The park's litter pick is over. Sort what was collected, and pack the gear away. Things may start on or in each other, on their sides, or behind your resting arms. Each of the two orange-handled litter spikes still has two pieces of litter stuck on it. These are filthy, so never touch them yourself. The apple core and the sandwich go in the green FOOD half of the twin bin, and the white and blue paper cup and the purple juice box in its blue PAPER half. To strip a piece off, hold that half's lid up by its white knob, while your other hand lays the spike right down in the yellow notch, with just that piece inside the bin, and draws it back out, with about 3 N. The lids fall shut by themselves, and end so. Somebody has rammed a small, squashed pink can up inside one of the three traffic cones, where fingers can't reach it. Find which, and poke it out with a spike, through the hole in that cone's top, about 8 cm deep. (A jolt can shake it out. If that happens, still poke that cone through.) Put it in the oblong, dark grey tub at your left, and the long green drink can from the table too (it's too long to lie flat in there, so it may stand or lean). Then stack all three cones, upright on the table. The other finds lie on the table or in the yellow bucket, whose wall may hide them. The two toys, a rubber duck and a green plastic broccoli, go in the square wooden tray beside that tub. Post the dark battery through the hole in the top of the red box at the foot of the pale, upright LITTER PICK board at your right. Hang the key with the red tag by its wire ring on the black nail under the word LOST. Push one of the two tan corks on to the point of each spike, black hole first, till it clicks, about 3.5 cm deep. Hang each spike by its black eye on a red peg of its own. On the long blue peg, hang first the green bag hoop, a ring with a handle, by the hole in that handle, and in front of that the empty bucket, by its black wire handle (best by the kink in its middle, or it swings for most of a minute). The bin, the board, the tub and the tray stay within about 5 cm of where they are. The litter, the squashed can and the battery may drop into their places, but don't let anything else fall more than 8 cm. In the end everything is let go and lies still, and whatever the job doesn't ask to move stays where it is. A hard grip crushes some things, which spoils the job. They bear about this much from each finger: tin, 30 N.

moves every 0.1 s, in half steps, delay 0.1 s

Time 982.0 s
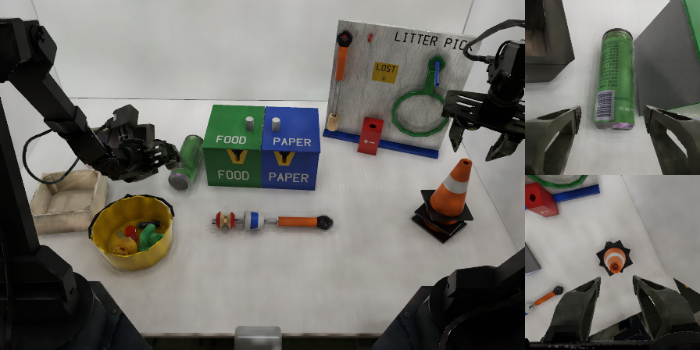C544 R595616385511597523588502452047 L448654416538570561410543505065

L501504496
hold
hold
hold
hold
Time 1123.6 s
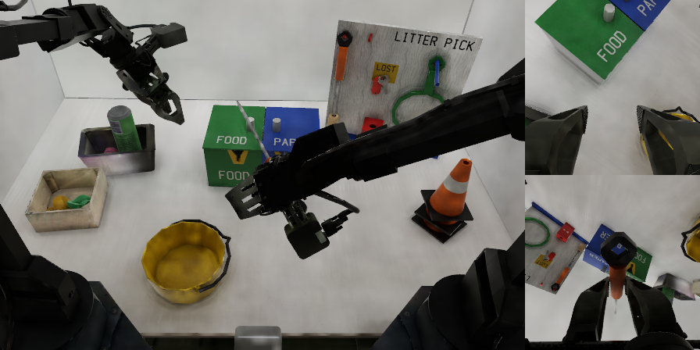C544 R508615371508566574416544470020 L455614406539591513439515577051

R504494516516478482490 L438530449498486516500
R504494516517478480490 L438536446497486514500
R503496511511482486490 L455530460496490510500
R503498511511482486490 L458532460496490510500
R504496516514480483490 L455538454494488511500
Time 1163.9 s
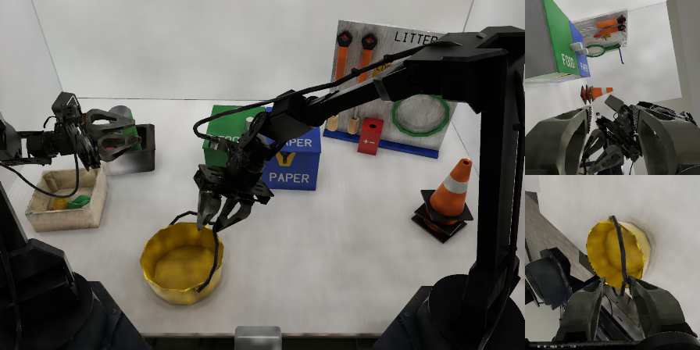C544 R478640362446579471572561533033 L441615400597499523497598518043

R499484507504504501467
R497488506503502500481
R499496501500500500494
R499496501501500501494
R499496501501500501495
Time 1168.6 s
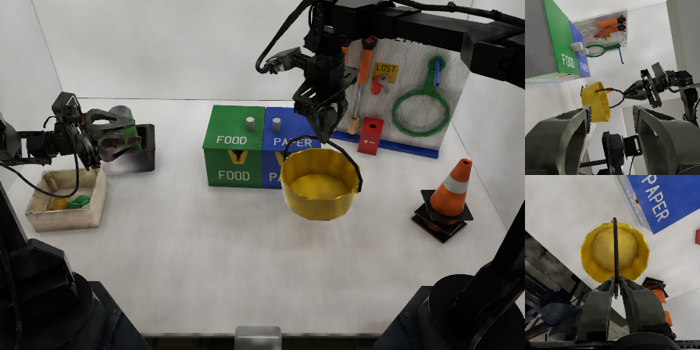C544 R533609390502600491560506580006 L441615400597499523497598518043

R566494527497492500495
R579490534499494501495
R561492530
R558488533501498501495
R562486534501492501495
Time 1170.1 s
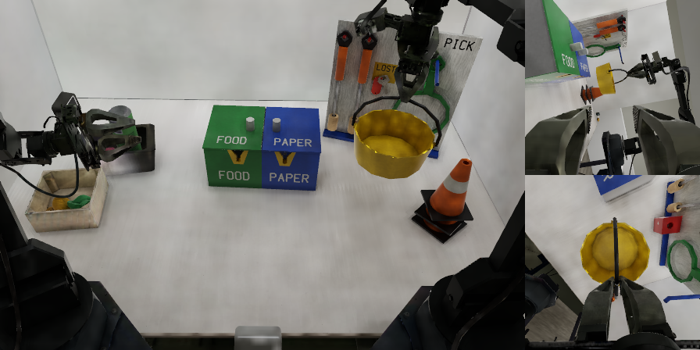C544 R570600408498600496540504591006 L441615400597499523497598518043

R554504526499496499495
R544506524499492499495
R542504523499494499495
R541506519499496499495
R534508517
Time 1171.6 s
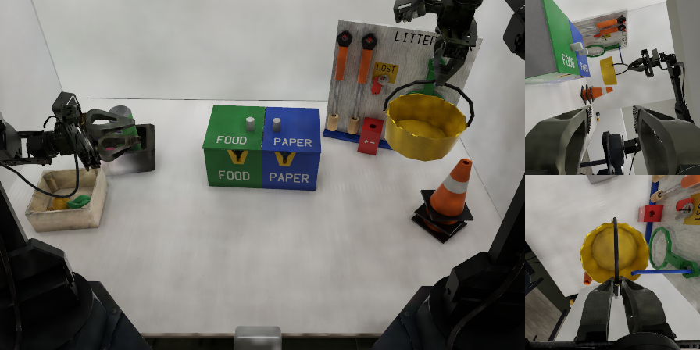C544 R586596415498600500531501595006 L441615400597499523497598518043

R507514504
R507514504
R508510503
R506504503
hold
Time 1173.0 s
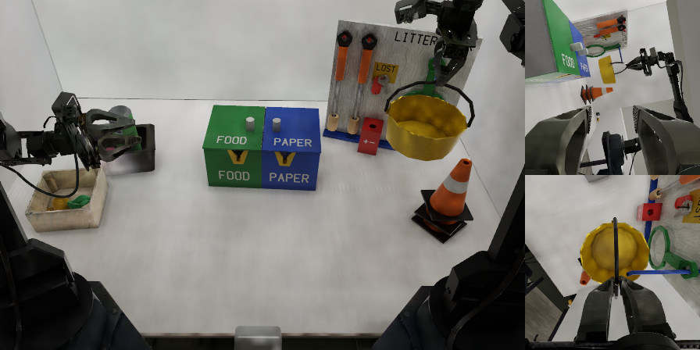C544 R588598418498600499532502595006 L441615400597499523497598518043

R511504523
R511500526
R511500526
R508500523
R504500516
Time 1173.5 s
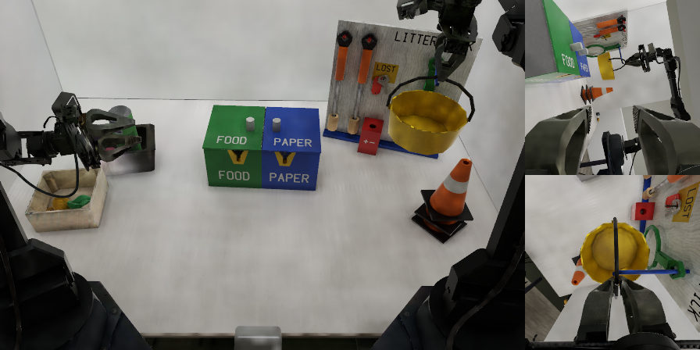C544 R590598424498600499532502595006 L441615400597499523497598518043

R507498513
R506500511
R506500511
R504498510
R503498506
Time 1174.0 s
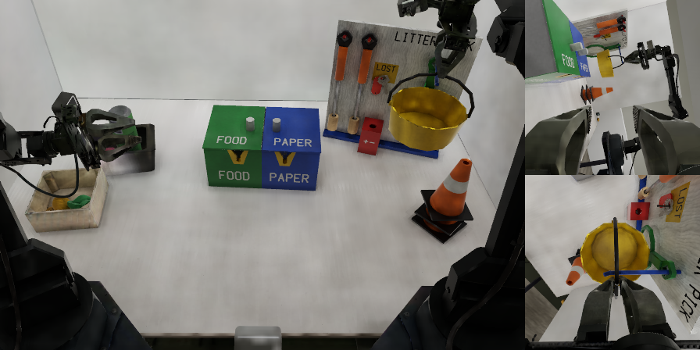C544 R591599427498600498532502595006 L441615400597499523497598518043

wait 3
R501502499
R500504500
R500508500
R501508499
R499510496
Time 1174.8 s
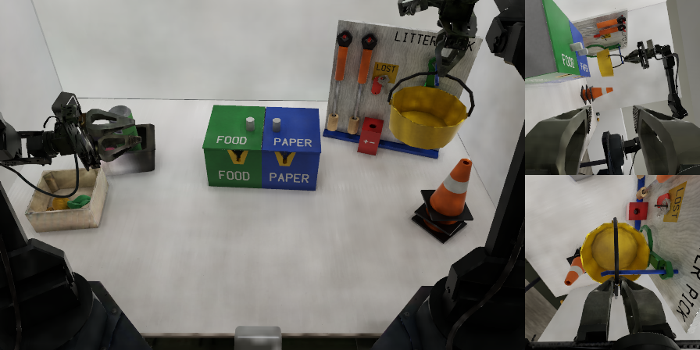C544 R591599428499600499532501595006 L441615400597499523497598518043

R499510496
R500508494
R497506494
R497508494
R499504496
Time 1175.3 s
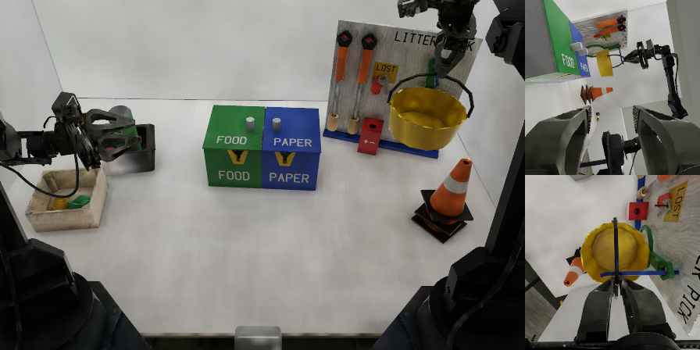C544 R591600427498600498532502595006 L441615400597499523497598518043

hold
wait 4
R501498501
hold
R501500501501500499514
R499500499500498500508
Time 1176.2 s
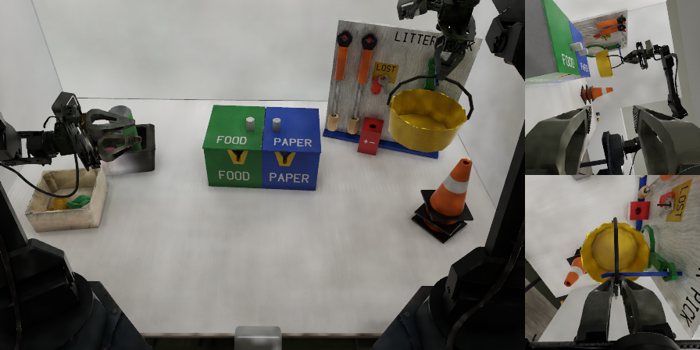C544 R591600427498600498532502595007 L441615400597499523497598518043

R499498499500498500505
R499498499
hold
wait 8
R500482500
R500462500
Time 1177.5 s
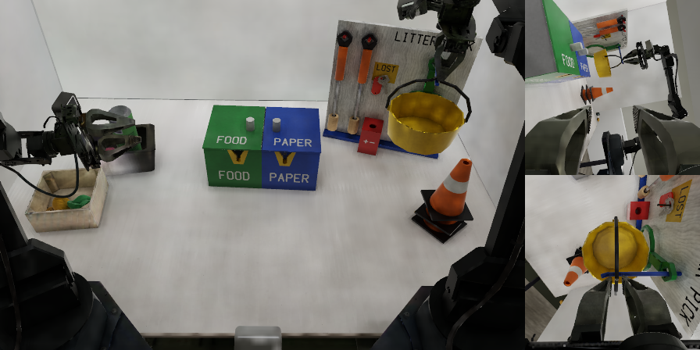C544 R591600427499600498531502595014 L441615400597499523497598518043

R501424504
R500396506
R501428504
R499476504
R501506507
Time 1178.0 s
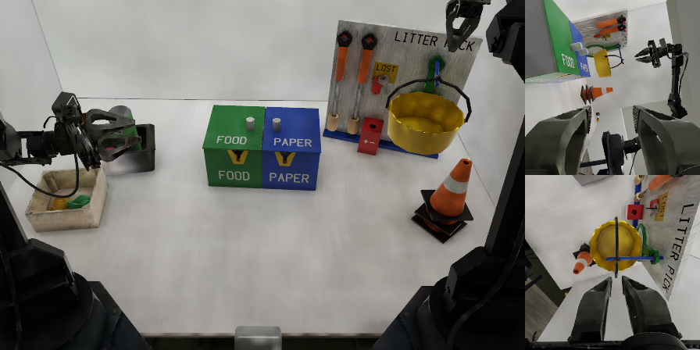C544 R591584426499600499531501595014 L441615400597499523497598518043

R501512507
R501514507
R501510504
R500504503
R500504503
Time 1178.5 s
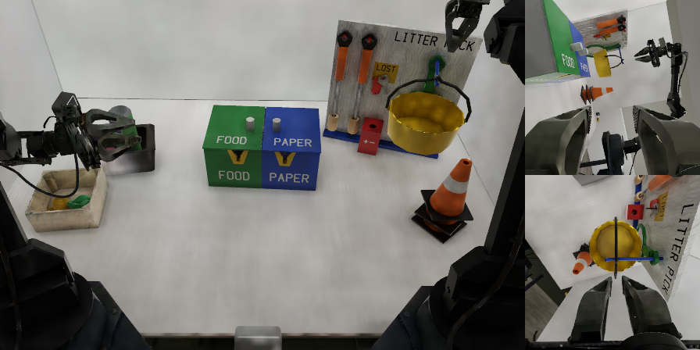C544 R591585427499600498531502595014 L441615400597499523497598518043

hold
hold
hold
hold
hold
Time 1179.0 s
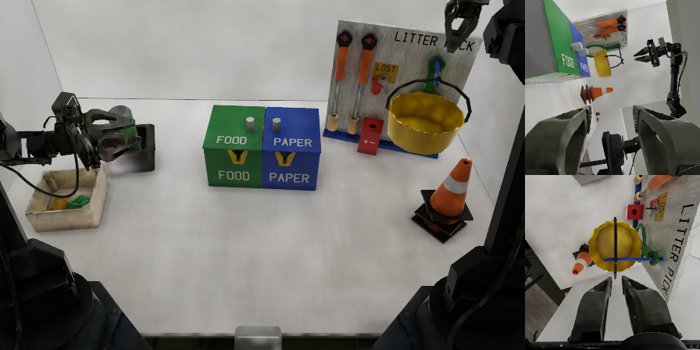C544 R591585427499600498531502595014 L441615400597499523497598518043

hold
hold
hold
hold
hold
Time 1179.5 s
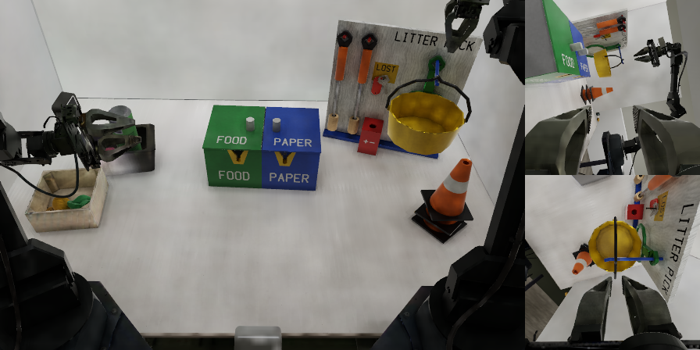C544 R591585427499600498531502595014 L441615400597499523497598518043

hold
hold
hold
hold
hold
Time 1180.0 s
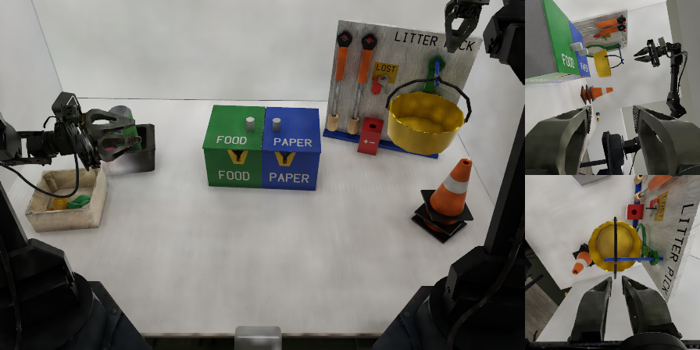C544 R591585427499600498531502595014 L441615400597499523497598518043

done
